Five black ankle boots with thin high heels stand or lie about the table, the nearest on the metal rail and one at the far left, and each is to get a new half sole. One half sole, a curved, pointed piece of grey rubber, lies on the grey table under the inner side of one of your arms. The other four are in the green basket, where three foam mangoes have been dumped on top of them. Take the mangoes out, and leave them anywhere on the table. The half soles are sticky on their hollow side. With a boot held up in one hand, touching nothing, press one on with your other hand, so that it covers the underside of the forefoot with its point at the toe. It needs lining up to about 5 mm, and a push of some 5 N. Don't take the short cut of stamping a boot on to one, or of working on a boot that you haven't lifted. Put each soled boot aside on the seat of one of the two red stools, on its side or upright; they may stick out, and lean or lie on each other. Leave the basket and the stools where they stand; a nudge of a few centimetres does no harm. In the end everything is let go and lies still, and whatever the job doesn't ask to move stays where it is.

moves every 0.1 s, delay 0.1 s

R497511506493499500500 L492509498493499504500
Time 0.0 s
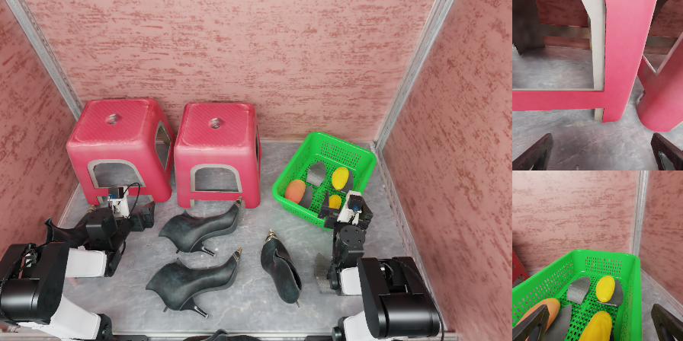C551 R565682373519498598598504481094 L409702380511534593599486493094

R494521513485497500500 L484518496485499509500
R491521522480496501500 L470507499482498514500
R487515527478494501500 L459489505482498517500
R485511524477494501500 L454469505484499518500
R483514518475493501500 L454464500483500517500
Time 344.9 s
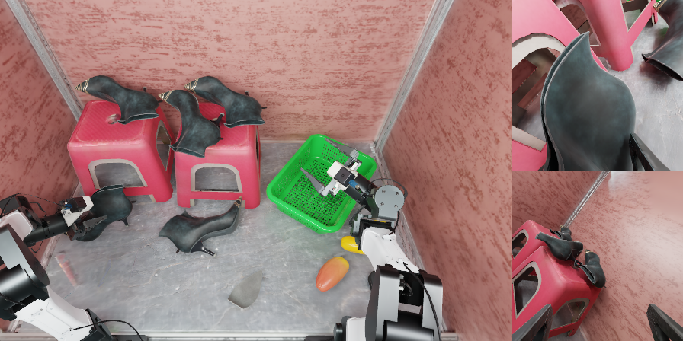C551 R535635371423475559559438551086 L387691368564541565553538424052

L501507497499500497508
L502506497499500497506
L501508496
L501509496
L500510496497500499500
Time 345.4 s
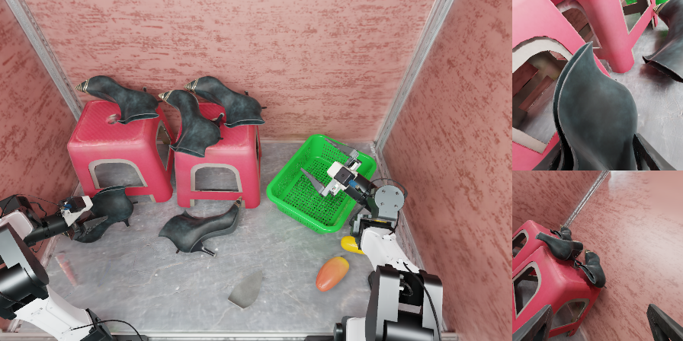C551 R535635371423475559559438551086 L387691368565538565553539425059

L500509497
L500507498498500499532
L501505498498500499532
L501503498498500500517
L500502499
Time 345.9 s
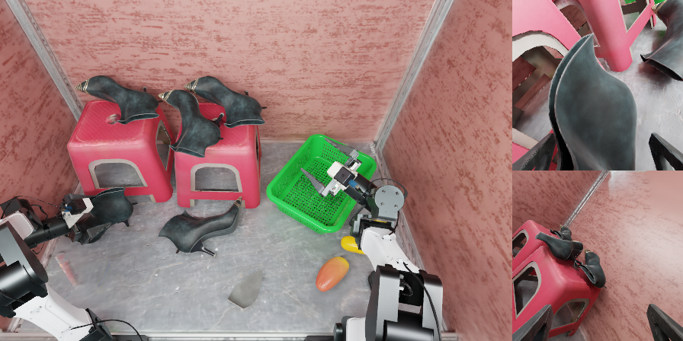C551 R535635371423475559559438551086 L387693367566538565553537424091

hold
hold
hold
hold
hold
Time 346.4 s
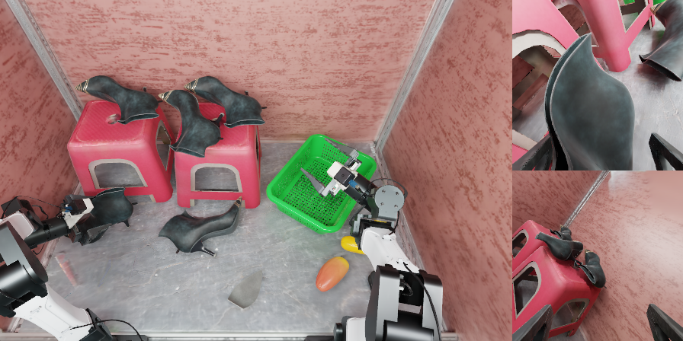C551 R535635371423475559559438551086 L388693367566539564554536424091

hold
hold
hold
hold
hold
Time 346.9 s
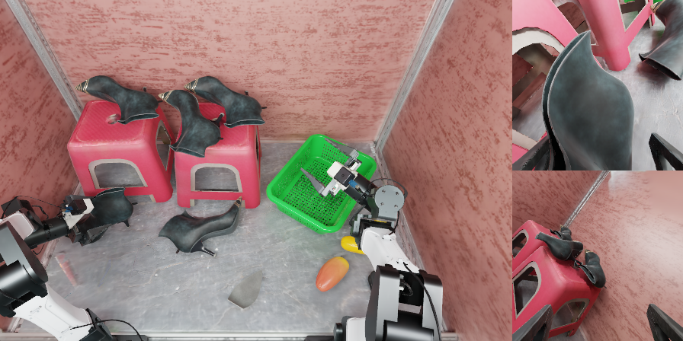C551 R535635371423475559559438551086 L388693367566539564553536423091

L497502498494497504500
L495506495487495507500
L494503493481492513500
L494496492479490518500
L495489493478490521500
L496488493477489522500
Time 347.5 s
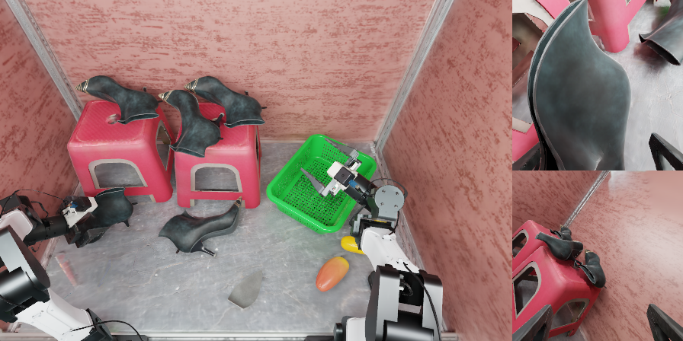C551 R535635371423475559559438551086 L386695365555558560554530421091

L496490492476488522500
L496492490475487522500
L496490490476487523500
L496487491477487523500
L497486492478486524500
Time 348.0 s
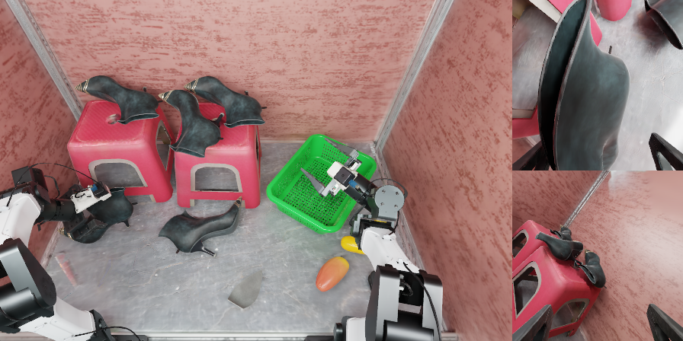C551 R535635371423475559559438551086 L387690365528587542553522418091

L497486493478486524500
L497491495478486524500
L497497496477486524500
L498502499479486523500
L498503501481487523500
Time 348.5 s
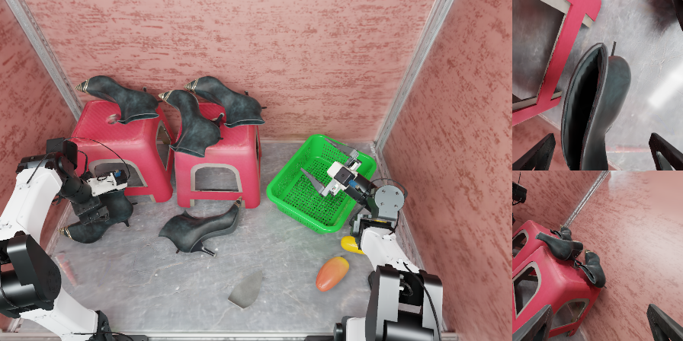C551 R535635371423475559559438551086 L389685367501598522554518418091

L498508506487490519500
L498513511491493516500
L497514507494495511500
L498512504496496507500
L497505501499496505500
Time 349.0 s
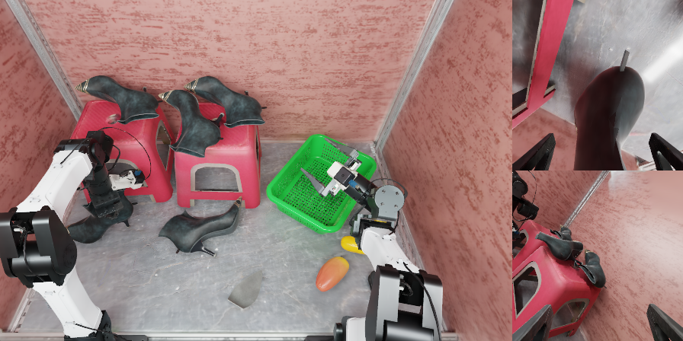C551 R535635371423475559559438551086 L391691370482598505555514418091

L498500501500497503500
L499499501501498503460
L500499501501498502460
L500499501501498502460
L500499502501498502460
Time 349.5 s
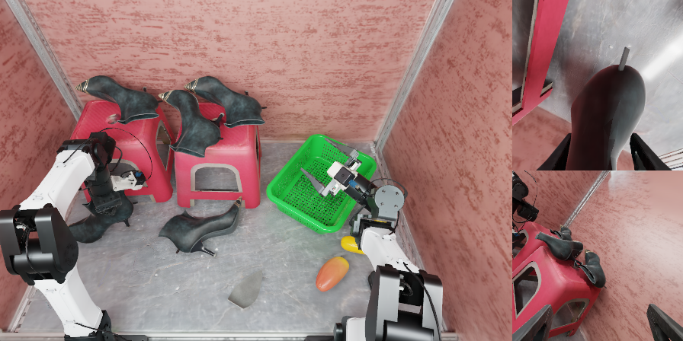C551 R535635371423475559559438551086 L391692370481598503556514419054

L499499502501499502460
L499499502501499502460
L499499502
L499499502
L498499502
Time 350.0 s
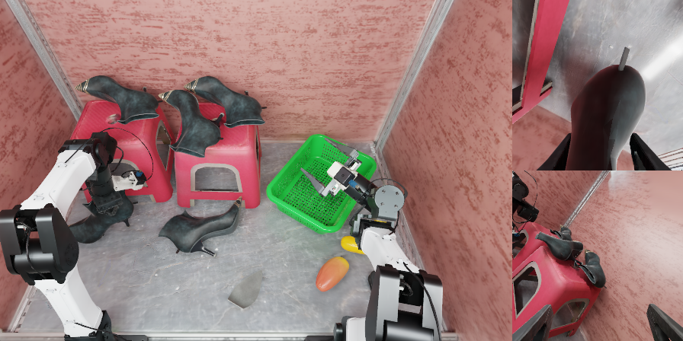C551 R535635371423475559559438551086 L391692370480598503557514419054

L498499502
L498499502
L498499502
L498499502
L498499502
L499499502
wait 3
L499492494498500500490
L500485488495500500490
L501468491498498499490
L503456490500497499490
